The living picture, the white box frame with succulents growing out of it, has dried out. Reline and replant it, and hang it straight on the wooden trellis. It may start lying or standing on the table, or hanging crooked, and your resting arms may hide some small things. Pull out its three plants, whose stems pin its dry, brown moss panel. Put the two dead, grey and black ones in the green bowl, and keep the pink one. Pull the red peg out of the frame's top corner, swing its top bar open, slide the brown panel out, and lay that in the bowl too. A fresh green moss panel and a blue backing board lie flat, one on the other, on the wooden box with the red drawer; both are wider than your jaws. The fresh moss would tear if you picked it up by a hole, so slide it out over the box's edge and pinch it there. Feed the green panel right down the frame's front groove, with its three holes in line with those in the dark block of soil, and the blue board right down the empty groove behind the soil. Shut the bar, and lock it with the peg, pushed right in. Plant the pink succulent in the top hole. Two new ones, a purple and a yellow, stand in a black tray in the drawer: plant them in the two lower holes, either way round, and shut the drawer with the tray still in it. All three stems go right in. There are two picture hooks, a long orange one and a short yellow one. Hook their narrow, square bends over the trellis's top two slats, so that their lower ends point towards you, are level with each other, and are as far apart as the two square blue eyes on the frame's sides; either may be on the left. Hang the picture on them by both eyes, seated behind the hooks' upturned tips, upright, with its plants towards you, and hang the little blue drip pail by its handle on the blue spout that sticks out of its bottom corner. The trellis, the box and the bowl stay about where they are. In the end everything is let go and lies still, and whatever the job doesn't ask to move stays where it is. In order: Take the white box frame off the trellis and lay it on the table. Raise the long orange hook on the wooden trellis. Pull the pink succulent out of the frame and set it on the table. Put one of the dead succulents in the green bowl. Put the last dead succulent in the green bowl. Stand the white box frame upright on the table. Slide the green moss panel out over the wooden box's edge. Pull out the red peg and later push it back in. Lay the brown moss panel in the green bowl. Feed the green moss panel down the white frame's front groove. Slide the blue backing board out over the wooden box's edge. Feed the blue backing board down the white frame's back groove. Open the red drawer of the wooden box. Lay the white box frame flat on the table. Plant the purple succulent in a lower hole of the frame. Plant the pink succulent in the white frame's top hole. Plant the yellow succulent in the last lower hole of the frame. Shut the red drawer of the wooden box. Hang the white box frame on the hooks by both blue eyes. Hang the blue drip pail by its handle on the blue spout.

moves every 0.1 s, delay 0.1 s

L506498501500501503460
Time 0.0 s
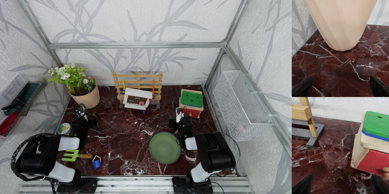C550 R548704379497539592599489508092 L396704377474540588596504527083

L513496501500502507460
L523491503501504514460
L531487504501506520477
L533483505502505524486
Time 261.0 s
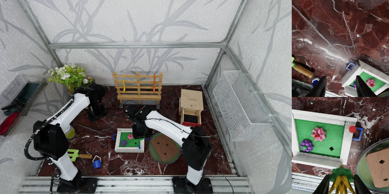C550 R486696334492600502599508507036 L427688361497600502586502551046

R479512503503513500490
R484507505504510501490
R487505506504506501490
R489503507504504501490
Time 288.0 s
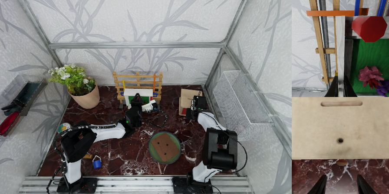C550 R573703381510583555598500483047 L482663391501497600501600503007

hold
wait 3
L500501505
L500501509500499501494
L500501512
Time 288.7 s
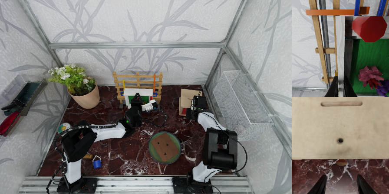C550 R573703381510583555598500483047 L482663392500497600501600503007

L500501512
L500501510
L501500509499500501494
L502500506500501501494
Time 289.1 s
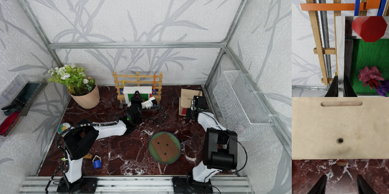C550 R573703381510583555598500483047 L481662396498496600501600504007

L503500503500501500494
L502505502
L502508503
L502511502
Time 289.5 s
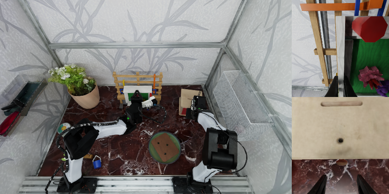C550 R573703381510583555598500483047 L482662397498496600501600504007

L502510502
L501512502499501500494
L501513502
L501516502498501501494
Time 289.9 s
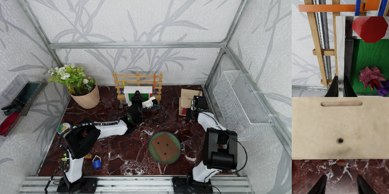C550 R573703381510583555598500483047 L482663397498495600502600505007

L500515502
L500514501
L499511501
L499508500
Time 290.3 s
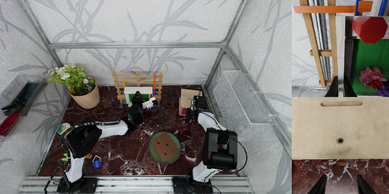C550 R573703381510583555598500483047 L482665397498496600501600504007

L499508500
L499508500
L499507500
L499507500
L499507500
L499507500
L499506499
L500504499
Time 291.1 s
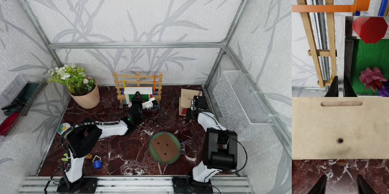C550 R573703381510583555598500483047 L482666397499496600502600504007

L501502499
L501502499
L501502499
L501502499
L501502499
L501502499
L501502499
L501502499
L500502499
L500502499
L500502499499500501520
L500502499499500501520
L500503500499500502516
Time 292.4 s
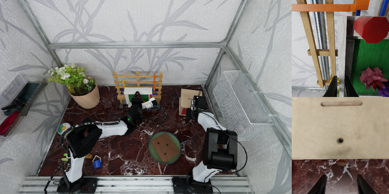C550 R573703381510583555598500483047 L482665397499495600504600505025

L500506500497500503500
L500507500497500504500
L500507500497500504500
L500507500497500503500
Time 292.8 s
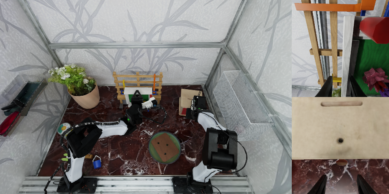C550 R573703381510583555598500483047 L482666397499495600503600505026

L500506500498500503500
L502504489
L503503478
L501503465498500499500
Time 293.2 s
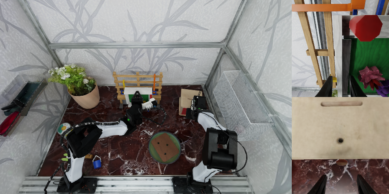C550 R573703381510583555598500483047 L482669394499498600499600502026

L501498456499501496500
L500498463499500495500
L492505482494500490538
L486514498489500485538
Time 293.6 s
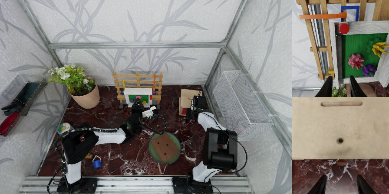C550 R573703381510583555598500483047 L483670383502502600502600498054

L481524504483501482520
L481529504480502481500
L483534499479502481500
L484537495478501481500
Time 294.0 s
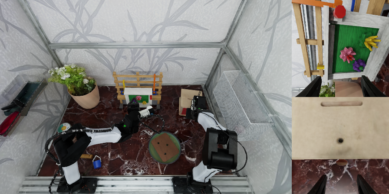C550 R573703381510583555598500483047 L477676385503517599516597483064

L483538491477499481500
L482537489476497481500
L479534486476495481500
L478533483477493482500
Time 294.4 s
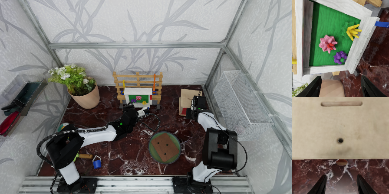C550 R573703381510583555598500483047 L472686382506537593531587463064

L477533480477491482500
L477532479477490483500
L476530477477488484500
L475528475477487485500
